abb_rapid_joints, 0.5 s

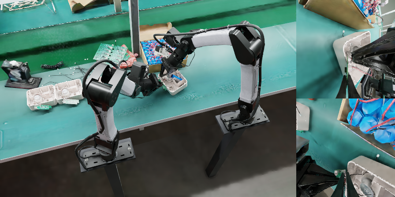R joints 34 108 74 -36 -26 19, 301 -15 68, 0 54 -84, 35 -79 -50, 3. L joints -39 96 34 23 26 -53, 260 6 52, 28 -78 -56, -11 -60 79, 2. Camera -443 269 1004, 55 -16 -82, -27 -96 0
T_ROB_R: MoveAbsJ [34.0,108.3,73.9,-36.2,-25.7,18.5], vmax, fine, tool0;
T_ROB_R: g_MoveTo 2.7;
T_ROB_L: MoveAbsJ [-38.7,95.8,33.8,23.5,26.3,-53.3], vmax, fine, tool0;
T_ROB_L: g_MoveTo 1.9;

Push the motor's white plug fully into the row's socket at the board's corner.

T_ROB_R: MoveAbsJ [34.1,108.4,73.1,-36.2,-25.0,18.2], vmax, fine, tool0;
T_ROB_R: g_MoveTo 0.0;
T_ROB_L: MoveAbsJ [-37.7,98.1,32.5,27.1,28.7,-52.0], vmax, fine, tool0;
T_ROB_L: g_MoveTo 0.0;
